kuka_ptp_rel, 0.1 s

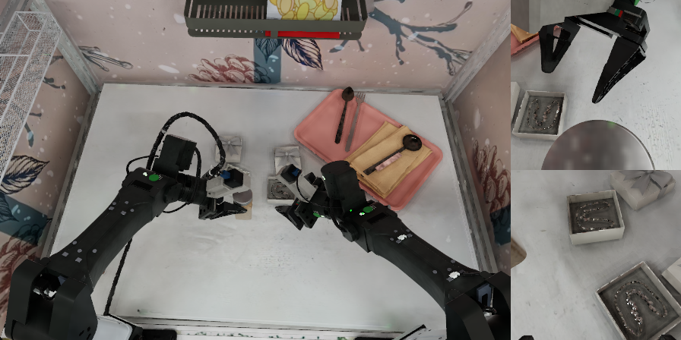R joints 29 92 53 -6 -23 -20, 336 -48 113, 38 66 -65, 85 -52 -3, 73. L joints -19 93 66 -34 52 54, 304 61 169, 3 -84 -54, -100 -4 1, 44. Camera 34 15 882, 44 2 -90, 3 -100 -1

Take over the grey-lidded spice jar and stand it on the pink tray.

R: PTP_REL {A1 -1.24, A2 1.23, A3 1.10, A4 -1.90, A5 -5.57, A6 -4.71}
R: GRIP(73.0)
L: PTP_REL {A1 0.02, A2 0.05, A3 0.00, A4 -0.05, A5 -0.06, A6 0.23}
L: GRIP(42.2)
